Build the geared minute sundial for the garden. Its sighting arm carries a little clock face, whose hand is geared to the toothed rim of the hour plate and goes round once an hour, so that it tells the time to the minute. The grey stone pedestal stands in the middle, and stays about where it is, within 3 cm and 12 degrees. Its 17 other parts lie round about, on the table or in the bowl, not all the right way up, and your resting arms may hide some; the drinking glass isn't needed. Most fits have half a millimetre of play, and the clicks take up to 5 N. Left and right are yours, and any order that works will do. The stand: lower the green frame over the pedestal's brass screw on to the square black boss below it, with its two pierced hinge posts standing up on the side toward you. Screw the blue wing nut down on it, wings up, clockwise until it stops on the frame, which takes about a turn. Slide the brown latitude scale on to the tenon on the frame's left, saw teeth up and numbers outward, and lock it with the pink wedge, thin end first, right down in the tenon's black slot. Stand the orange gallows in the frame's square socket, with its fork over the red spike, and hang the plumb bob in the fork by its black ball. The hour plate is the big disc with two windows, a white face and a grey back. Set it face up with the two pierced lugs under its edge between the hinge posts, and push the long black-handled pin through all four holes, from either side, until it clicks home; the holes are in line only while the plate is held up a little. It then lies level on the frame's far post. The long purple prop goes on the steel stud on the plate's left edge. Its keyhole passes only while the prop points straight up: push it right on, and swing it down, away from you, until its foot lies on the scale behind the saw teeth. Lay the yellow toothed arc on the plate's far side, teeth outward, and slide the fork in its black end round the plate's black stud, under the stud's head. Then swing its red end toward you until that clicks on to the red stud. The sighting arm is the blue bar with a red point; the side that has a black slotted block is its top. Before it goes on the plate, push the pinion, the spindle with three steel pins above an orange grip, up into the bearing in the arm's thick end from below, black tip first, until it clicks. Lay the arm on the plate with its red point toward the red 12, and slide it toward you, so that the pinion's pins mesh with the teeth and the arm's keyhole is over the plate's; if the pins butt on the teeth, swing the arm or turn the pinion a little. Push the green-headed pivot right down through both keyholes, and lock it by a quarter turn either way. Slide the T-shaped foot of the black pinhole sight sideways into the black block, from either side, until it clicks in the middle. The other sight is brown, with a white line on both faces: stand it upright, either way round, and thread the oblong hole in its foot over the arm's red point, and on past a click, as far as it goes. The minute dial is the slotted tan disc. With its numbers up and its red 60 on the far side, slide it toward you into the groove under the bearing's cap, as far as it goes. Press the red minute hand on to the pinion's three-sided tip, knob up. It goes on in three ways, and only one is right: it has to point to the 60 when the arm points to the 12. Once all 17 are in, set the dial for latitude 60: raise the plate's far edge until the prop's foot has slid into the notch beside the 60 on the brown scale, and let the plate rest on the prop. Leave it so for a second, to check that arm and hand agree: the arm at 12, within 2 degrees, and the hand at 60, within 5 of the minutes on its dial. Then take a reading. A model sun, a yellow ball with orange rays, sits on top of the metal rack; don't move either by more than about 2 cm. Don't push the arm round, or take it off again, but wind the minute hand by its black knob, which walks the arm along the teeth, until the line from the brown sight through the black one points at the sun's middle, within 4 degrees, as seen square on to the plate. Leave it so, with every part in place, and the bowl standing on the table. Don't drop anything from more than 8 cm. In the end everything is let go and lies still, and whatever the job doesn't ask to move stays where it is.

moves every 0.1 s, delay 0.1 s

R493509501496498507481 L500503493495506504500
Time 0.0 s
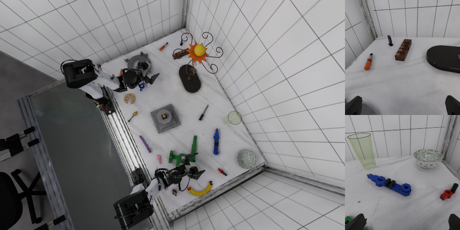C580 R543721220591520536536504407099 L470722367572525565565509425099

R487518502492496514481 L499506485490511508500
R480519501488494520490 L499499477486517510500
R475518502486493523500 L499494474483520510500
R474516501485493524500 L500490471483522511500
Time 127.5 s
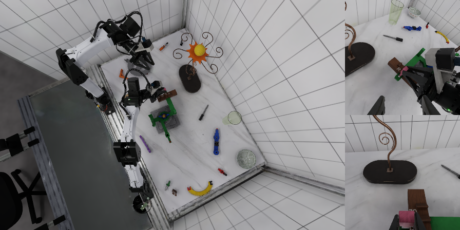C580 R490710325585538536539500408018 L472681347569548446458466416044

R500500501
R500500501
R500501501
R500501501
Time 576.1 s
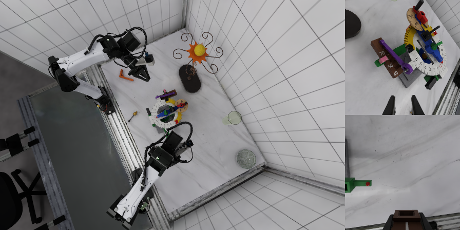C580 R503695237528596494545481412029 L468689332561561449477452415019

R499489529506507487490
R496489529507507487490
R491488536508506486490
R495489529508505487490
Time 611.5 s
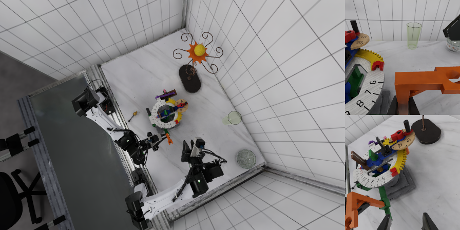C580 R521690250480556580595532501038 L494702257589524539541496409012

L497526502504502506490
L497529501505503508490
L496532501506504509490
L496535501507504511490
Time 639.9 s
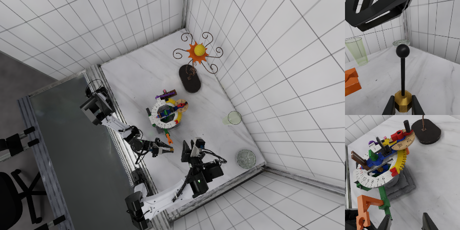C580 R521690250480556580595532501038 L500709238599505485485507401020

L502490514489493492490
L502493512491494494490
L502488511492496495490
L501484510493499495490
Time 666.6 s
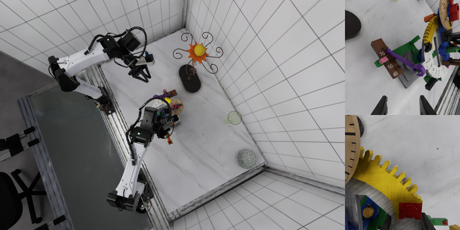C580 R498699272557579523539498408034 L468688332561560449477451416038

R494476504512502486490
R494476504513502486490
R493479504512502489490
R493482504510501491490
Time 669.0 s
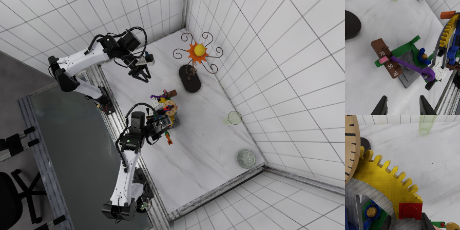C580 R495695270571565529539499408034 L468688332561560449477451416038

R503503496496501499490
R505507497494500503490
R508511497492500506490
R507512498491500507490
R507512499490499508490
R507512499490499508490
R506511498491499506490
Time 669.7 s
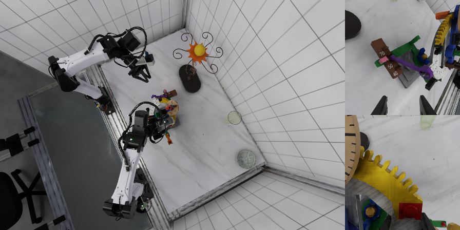C580 R496697271565571527539499408034 L468688332561560449477451416038

R507509499492500504490
R508508499492500503490
R510507500492501503490
R510506499493501502490
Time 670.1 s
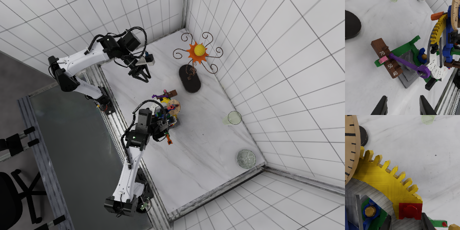C580 R497698271561575526540499408034 L468688332561560449477451416038

R510506498494502501490
R510506498495502499490
R509506497495502499490
R509506497495502499490
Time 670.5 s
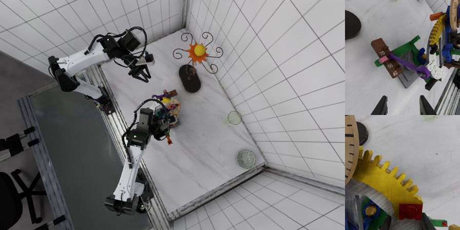C580 R497698272559577525541499409034 L468688332561560449477451416038

R509506497495503499490
R509506497495503499490
R510505497495503499490
R509506497495502499490
R509506497495502499490
R509506497495503499490
R509506497495503499490
R509505497495503498490
R509505497495502498490
R509505497495502498490
R509506497495502498490
R509506497495503499490
R510505497495503499490
R509505497495503498490
R509506497495502498490
R509506497495502498490
R509505497495503498490
R509506497495503498490
R509505497495503498490
R509505497495502498490
R509505497495502498490
R507504498496502499490
R504502499498501499490
R502501499499501500490
R500500500500500500490
R500500500500500500514
R500500500500500500514
R501500499500501500513
hold
R502502500
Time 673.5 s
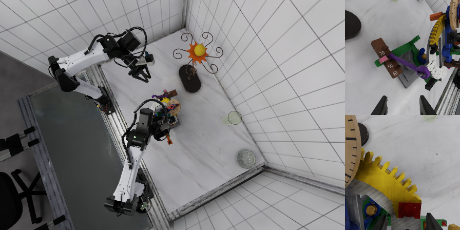C580 R497697271559576526541499409046 L468688332561560449477451416038

R502503500
R502503500
R502503500
R502503500
R501503500
R501503500
R501503500
R501503500
R502503500
R501503500
R501503500
R501503500
R501503500
R501503500
R500503500
R500502500
R500502501
R501503500
R501502500
R501502501
R500502501
R500502501
R501502501
R501502501
R501502501
R501502501
R494490492499501499500
R487477482499503498500
R485461490498499494500
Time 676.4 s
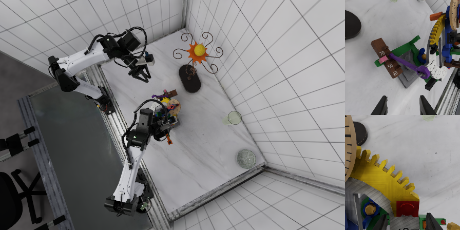C580 R496698270559577523540498408046 L468688332561560449477451416038

R486445501499494490500
R496434515503491485484
R505435523502490481484
R512441533503489479491
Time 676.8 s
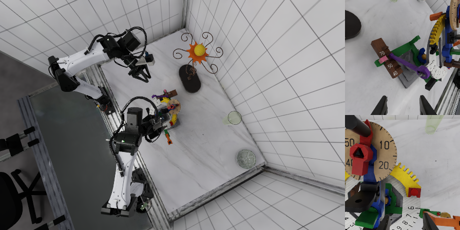C580 R492677274564569534546501411031 L468688332561560449477451416038

R515445541504488477500
R517464537502490480500
R517477531502492484500
R517487525501495487500
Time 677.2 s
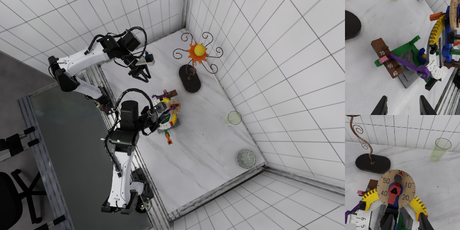C580 R495665283570556543555495417031 L468688332561560449477451416038

R516491521501496490500
R514495517501498492500
R510502513500498496500
R507507511
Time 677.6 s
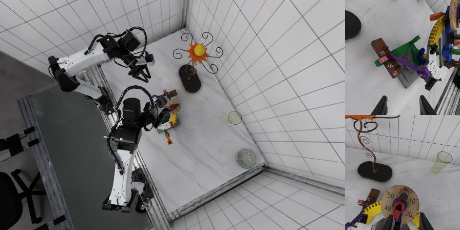C580 R498663287572551546558492419031 L468688332561560449477451416038

R505509510499498500500
R505510509498499500500
R506510509498499500500
R505509508
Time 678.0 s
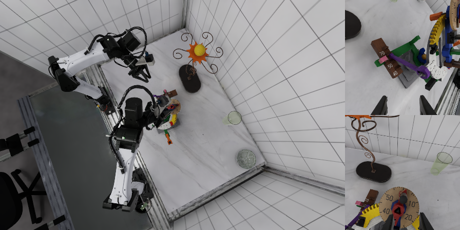C580 R499665287572552545557491419031 L468688332561560449477451416038

R504507508
R503505508
R502505508
R502505508
R502505508
R502505508
R502505508
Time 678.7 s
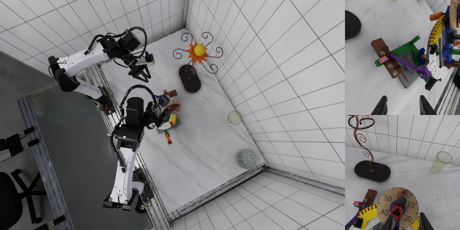C580 R500665288572552545557491419031 L468688332561560449477451416038

R501505507
R501503505
R500500502
hold
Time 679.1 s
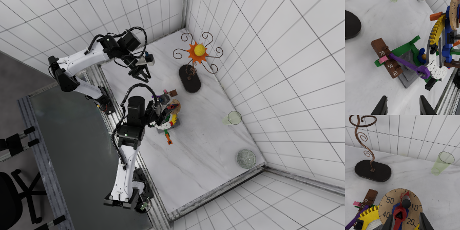C580 R500667289572552545558490419031 L468688332561560449477451416038

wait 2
R505500505
R508500509502499499500
R508500510
R505499508
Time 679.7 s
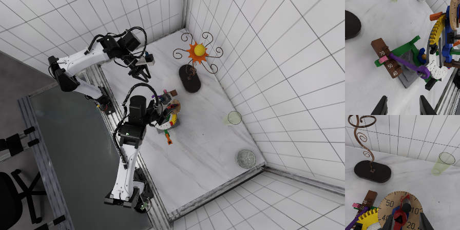C580 R502668291572552546558490419031 L468688332561560449477451416038

R502499505
R504501504
R506504504
R507506505
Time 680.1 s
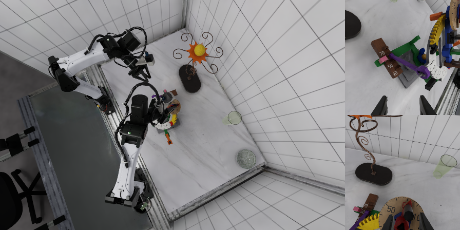C580 R503668292572551547559491419031 L468688332561560449477451416038

R505505505
R503506503499499500500
R503507501498500500500
R502505500
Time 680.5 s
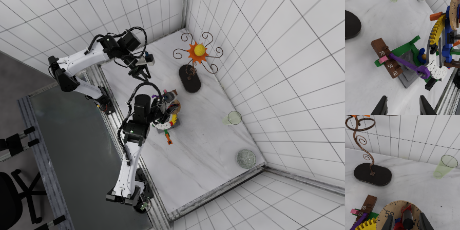C580 R505669293572552546559490420031 L468688332561560449477451416038

R502503500
hold
hold
R500501500499500500470
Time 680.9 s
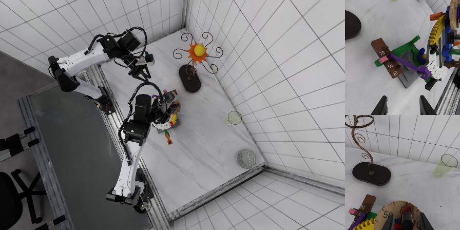C580 R505670292572552546559490420031 L468688332561560449477451416038

R500501500499500500470
R500501500500500500489
R500501500500500500489
R500501500500500500489
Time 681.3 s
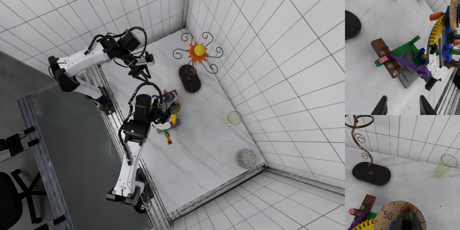C580 R505670293572552546559490420012 L468688332561560449477451416038

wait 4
R499502498498500499490
R498504497498500498490
R496504502
R493505507499501500490
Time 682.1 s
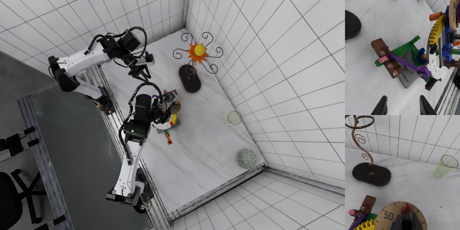C580 R505670293573550546558489419012 L468688332561560449477451416038

R489505514499500501490
R484506520500499502490
R481510518
R480512514499500503490
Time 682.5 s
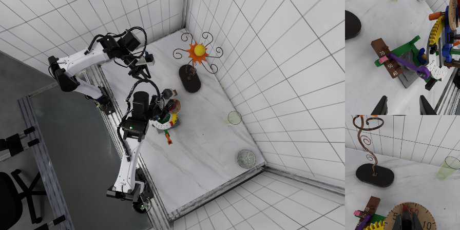C580 R502671298572550548560489421012 L468688332561560449477452416038

R481518508497501503490
R481524504495501503490
R480520499497500503490
R481515496499500503490
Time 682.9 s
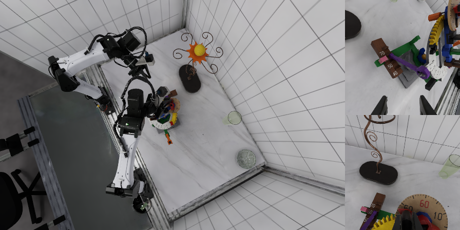C580 R497673299573550546559488420012 L468688332561560449477452416038

R483515492
R485516488498500503490
R488515485497500503490
R491515482497500502490
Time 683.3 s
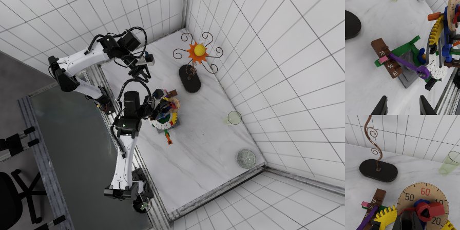C580 R494675297574550546558488420012 L468688332561560449477452416038

R498513479496500502490
R505511477495501501490
R508508478494501501490
R511506479495501501490
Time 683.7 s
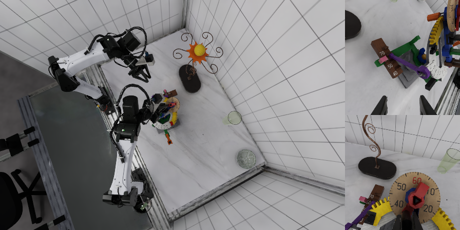C580 R494676293573549547559489420012 L468688332561560449477452416038

R514503480495501501490
R518500481495502500490
R521496488496502499490
R524493493497503498490
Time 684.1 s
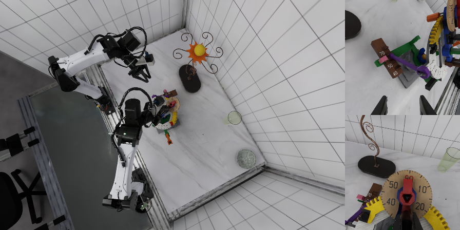C580 R495676290571551548561490421012 L468688332561560449477452416038

R526490496497504498490
R529488498498506498490
R530487503500507497490
R531484508502508497490
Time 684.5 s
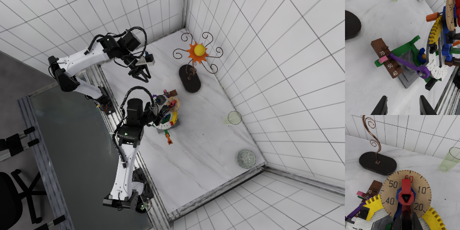C580 R496676291568555548564488424012 L468688332561560449477452416038

R528484514504507496490
R524483519505507496490
R516483523507506496490
R509482528510506497490
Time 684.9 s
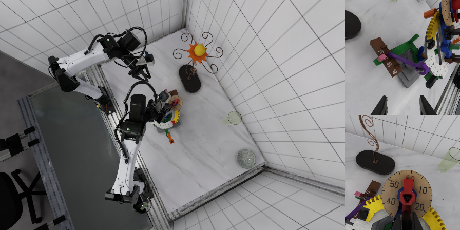C580 R499675294568558545563484424012 L468688332561560449477452416038

R503484530511505497490
R500486529511505497490
R500497518506506498490
R490504518504503501490
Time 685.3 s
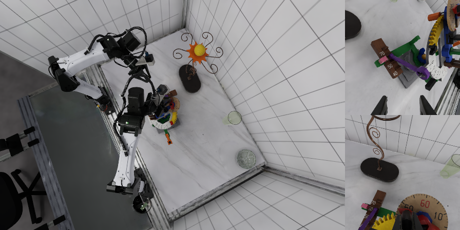C580 R498672300572553545560485422012 L468688332561560449477452416038

R483512518503501502490
R480519517502500503490
R477517514504499504490
R473514511505497505490
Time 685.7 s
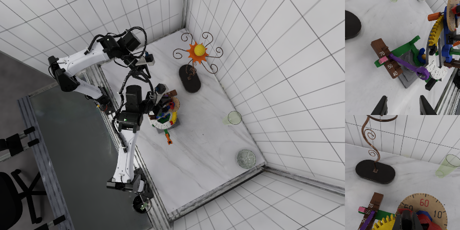C580 R497673300576549542555484418012 L468688332561560449477452416038

R473516507504496505490
R471519503502495506490
R473520498500495506490
R477519495499495506490
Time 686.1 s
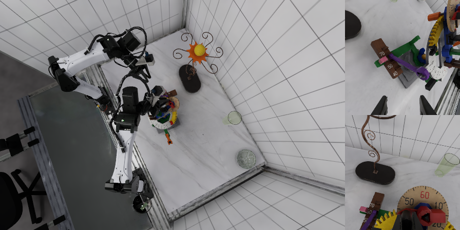C580 R494674299577547542554485417012 L468688332561560449477452416038

R483517491498495505490
R487515488498496505490
R494512486497496505490
R500511485495496505490
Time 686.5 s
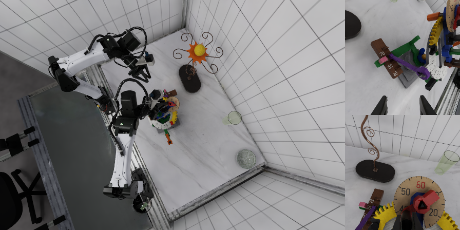C580 R493676296577547543555487417012 L468688332561560449477452416038

R505507486496497504490
R508504487496498503490
R511496489497499502490
R515488492499500500490
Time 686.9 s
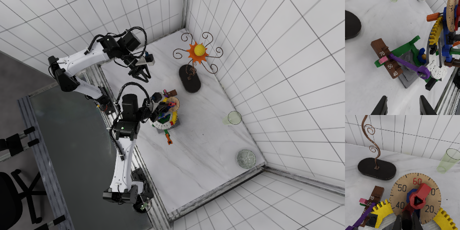C580 R493676294574549546558489419012 L468688332561560449477452416038

R518491495498501500490
R521493498497502500490
R522492503498503499490
R522490507498504498490
